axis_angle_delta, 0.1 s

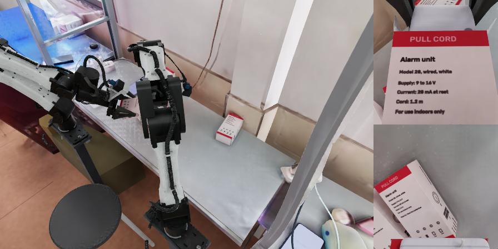R 250 -14 166, 19 4 -98, -77 -62 -18, 54. L 187 77 143, 63 -67 -40, -77 -61 -19, 65. Camera -179 -510 750, 51 45 -73, 66 -75 0

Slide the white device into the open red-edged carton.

right position: 0.0 0.0 0.0; gripper: 4.6
left rotation: 0.32 0.60 -0.73 0.1; gripper: 6.2
